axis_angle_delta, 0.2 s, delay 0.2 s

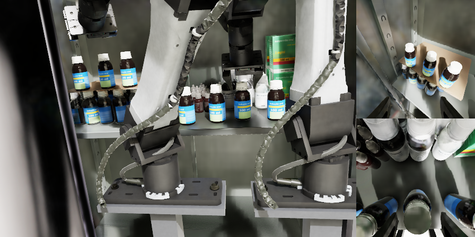R 368 -24 99, 49 -2 -87, -2 -100 1, 58. L 256 343 269, 76 54 -36, 58 -82 1, 64. Camera -406 1 248, 94 20 -29, 18 -98 -10

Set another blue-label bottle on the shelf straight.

right position: 1.9 0.2 -0.1; rotation: 0.41 -0.91 -0.02 2.1; gripper: 1.8
left position: 0.0 0.0 0.0; rotation: -0.50 0.54 -0.67 0.1; gripper: 6.5
